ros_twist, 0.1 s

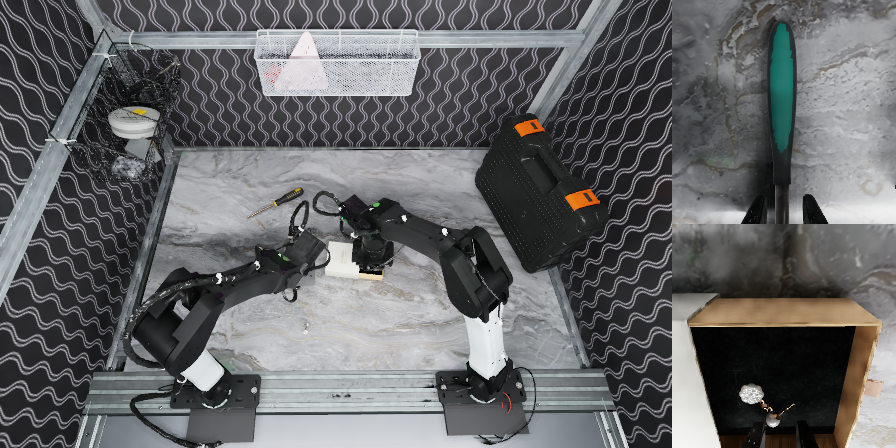R 299 -67 40, -2 -1 -100, -13 -99 2, 18. L 289 128 37, 43 0 -90, -1 -100 0, 23. Camera -109 36 947, 51 -1 -86, -2 -100 0

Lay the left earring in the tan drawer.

right_twist: {linear: {x: -0.024, y: 0.036, z: 0.119}, angular: {x: 0.01, y: 0.00, z: -0.07}}
right_gripper: {position: 0.019}
left_twist: {linear: {x: 0.036, y: 0.144, z: 0.115}, angular: {x: 0.00, y: 0.00, z: 0.00}}
left_gripper: {position: 0.024}
